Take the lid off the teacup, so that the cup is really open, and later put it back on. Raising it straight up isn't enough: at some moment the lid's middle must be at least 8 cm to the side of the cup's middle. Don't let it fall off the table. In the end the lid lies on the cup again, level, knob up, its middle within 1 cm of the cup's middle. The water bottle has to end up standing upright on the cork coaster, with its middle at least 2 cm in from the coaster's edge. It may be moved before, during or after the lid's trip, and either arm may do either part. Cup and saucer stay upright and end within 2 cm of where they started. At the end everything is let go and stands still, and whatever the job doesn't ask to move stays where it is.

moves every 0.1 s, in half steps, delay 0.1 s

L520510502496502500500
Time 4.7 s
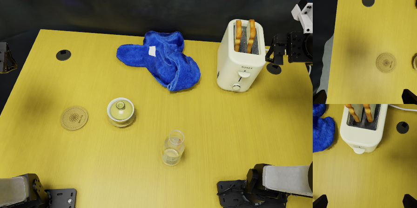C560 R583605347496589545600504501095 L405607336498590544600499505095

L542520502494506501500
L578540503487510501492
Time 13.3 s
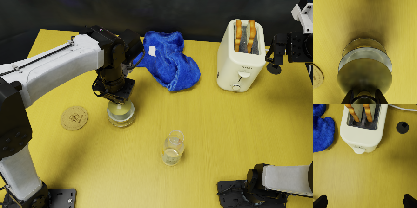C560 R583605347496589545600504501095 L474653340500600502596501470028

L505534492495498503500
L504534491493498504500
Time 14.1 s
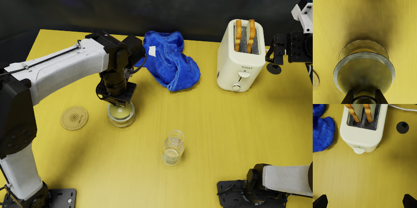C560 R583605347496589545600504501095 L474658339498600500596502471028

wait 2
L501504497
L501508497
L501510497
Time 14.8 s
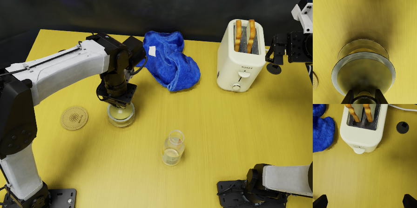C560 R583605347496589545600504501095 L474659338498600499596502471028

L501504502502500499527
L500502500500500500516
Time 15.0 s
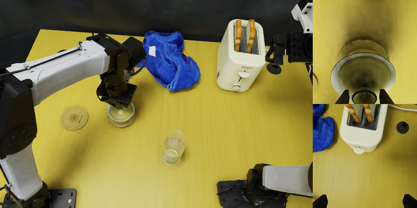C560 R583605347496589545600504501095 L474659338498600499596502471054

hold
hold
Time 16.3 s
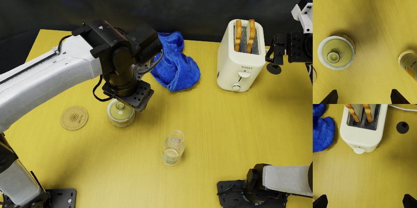C560 R583605347496589545600504501095 L490632323512598513584497445070

L583452410527528483506
L586460415529526479500
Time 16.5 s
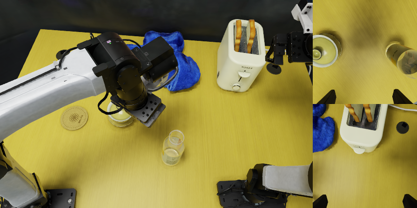C560 R583605347496589545600504501095 L497630313516597516577498436074

L579468430528520480505
L572474441526516481500
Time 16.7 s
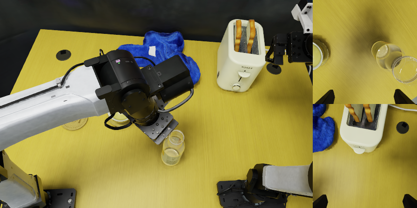C560 R583605347496589545600504501095 L504629305521596519570499429077

L554478466523508483500
L542482483519504486500
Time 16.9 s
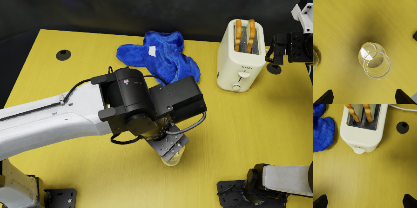C560 R583605347496589545600504501095 L509628299526594522566500425078

L524486501514500489500
L514488510509498492500
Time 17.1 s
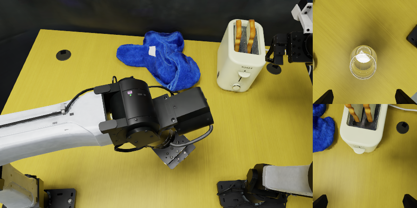C560 R583605347496589545600504501095 L512627298528593524565500424078

L506490513507496493500
L503490512507496496500
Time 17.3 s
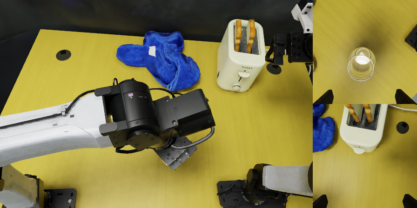C560 R583605347496589545600504501095 L512627298529593525565500424078

L503492512507498496500
L502490511507498496500
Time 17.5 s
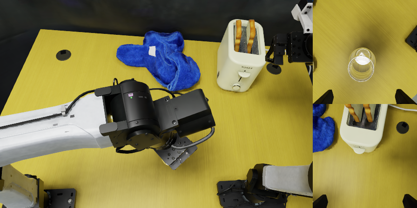C560 R583605347496589545600504501095 L512627298528592525566501425078

L504492510504498495500
L501492506
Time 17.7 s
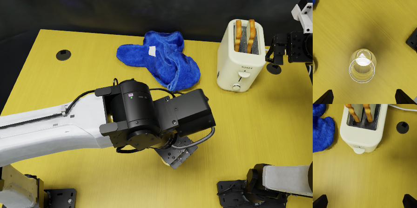C560 R583605347496589545600504501095 L512627299529592527566501425078

L500494504
L498494501
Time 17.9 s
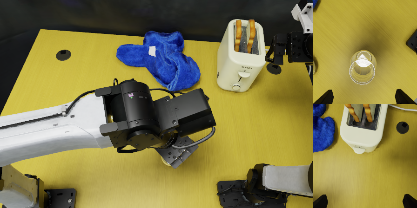C560 R583605347496589545600504501095 L513627299529592527566501425078

L497494499
L497494499
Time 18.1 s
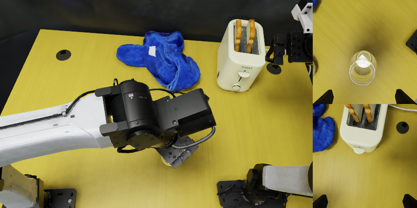C560 R583605347496589545600504501095 L513626299530592527566501425078

L497496499
hold
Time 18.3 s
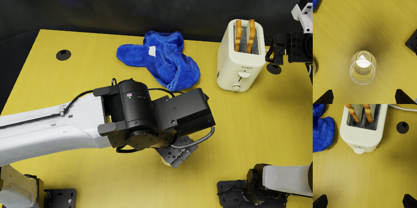C560 R583605347496589545600504501095 L513626299530591527566501425078

hold
hold
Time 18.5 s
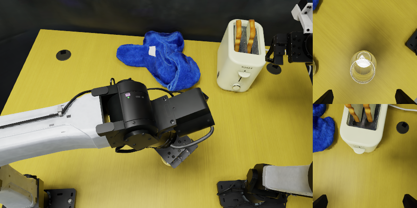C560 R583605347496589545600504501095 L512626299530591527566501425078

hold
L506516506500500500495
L512532511500500500495
L519548519500500500492
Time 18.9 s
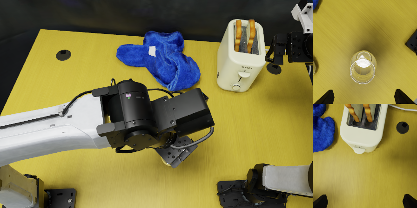C560 R583605347496589545600504501095 L513628299530591527566501425074

L525554525502500499492
L527550528502500499492
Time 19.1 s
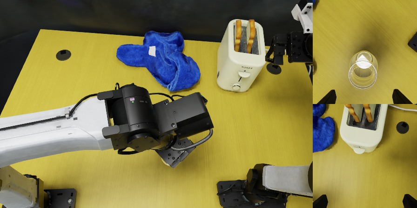C560 R583605347496589545600504501095 L513631301530591528567501425068

L528550525500502500494
L524540520500502500495
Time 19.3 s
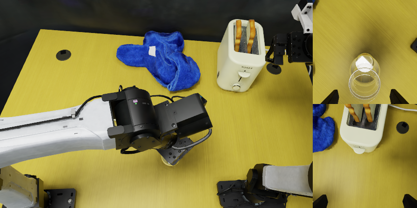C560 R583605347496589545600504501095 L514634302530591528567501426063

L518536514
L515526509498502501492
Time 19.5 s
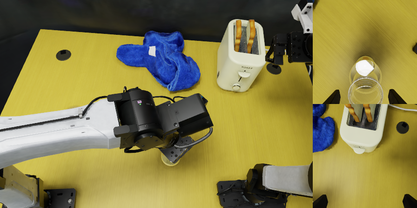C560 R583605347496589545600504501095 L515636303531591529567501426060

L511520507498502501495
L509518506498502504492
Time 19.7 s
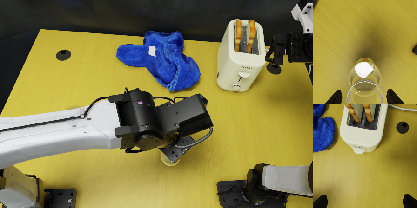C560 R583605347496589545600504501095 L516636303532590529567500425054

L506520506498502504492
L505520504496502505492
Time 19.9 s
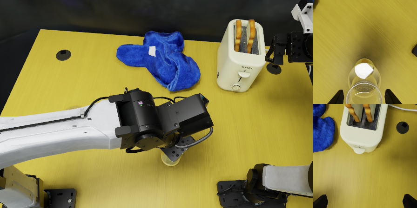C560 R583605347496589545600504501095 L516636303532590529566500425048

L505520504496502505492
L504518502496502505492
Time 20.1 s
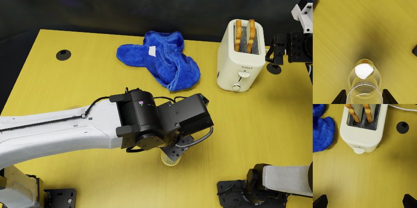C560 R583605347496589545600504501095 L516637304531591529567501425043

L504510500498502501492
L502502499498500501492
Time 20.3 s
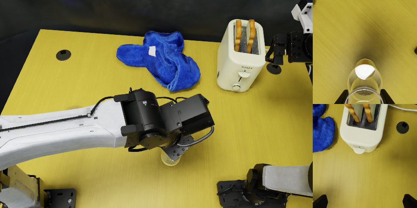C560 R583605347496589545600504501095 L517638304530591528566501425040

L502502499498500501495
L502502499498500501495
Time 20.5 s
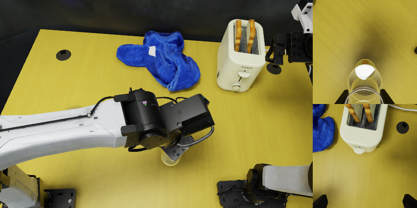C560 R583605347496589545600504501095 L517638304530591528566501425040

L502490499498500501506
L500476500
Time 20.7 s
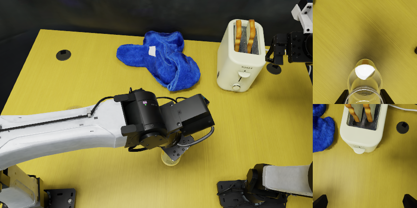C560 R583605347496589545600504501095 L517638304530591528566501425040

L500456500
L497436499
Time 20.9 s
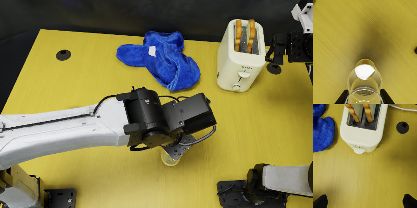C560 R583605347496589545600504501095 L517637304529592527566501425040

L497430499
L493436500
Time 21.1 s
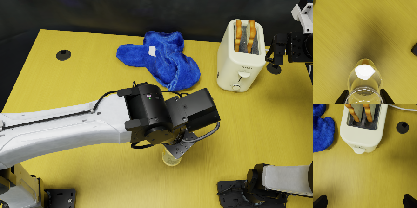C560 R583605347496589545600504501095 L518632304530591527566500425040

L489462497
L487480499
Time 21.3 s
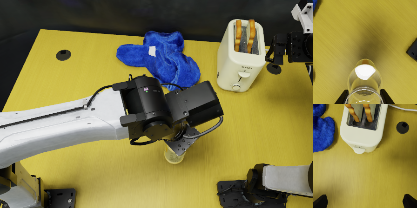C560 R583605347496589545600504501095 L518629304531591527566500425040

L490488499
L496486500
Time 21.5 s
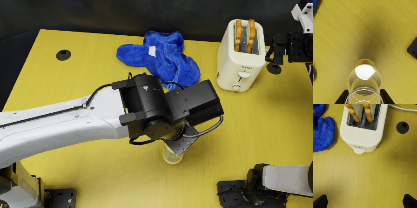C560 R583605347496589545600504501095 L517629304529592526566501425040

L498482501
L498480501
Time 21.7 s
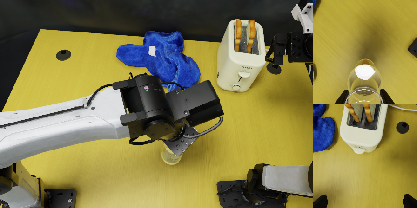C560 R583605347496589545600504501095 L517629304529592526566501425040

L499482503
L499486503
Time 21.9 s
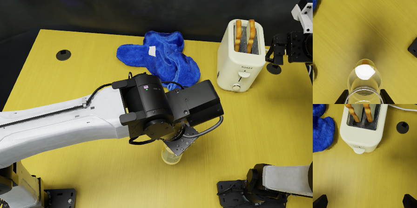C560 R583605347496589545600504501095 L517629304529592526566501425040

L498488501
L498490501
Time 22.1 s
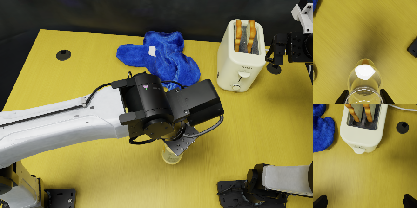C560 R583605347496589545600504501095 L517628304529592526566501425040

L498490501
L498490501
L498490501
L498492501
L498492501
L498494501
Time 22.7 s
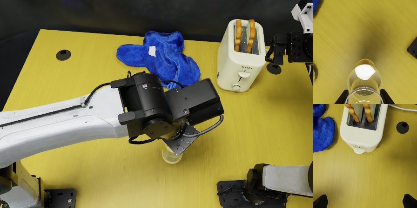C560 R583605347496589545600504501095 L517628304530592527566501425040

hold
hold
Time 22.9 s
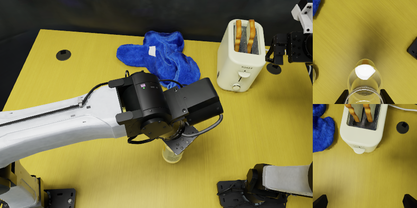C560 R583605347496589545600504501095 L517627304530591527566501425040

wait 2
L483502499
L467502500
